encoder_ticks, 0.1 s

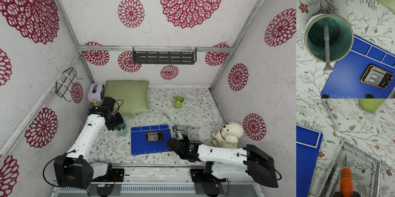R joints 64 70 29 -21 51 28, 221 -147 93, 84 -8 -54, 17 -90 41, 14. L joints -6 74 67 -68 13 -42, 252 238 172, 25 -25 -93, 51 -78 35, 39. Camera -132 71 868, 66 -1 -75, 0 -100 2
2779,2843,2380,1806,2628,2364,14,1977,2888,2809,1279,2193,1565,39

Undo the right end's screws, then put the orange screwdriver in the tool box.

2808,2863,2366,1837,2726,2480,0,1979,2896,2795,1274,2167,1552,39
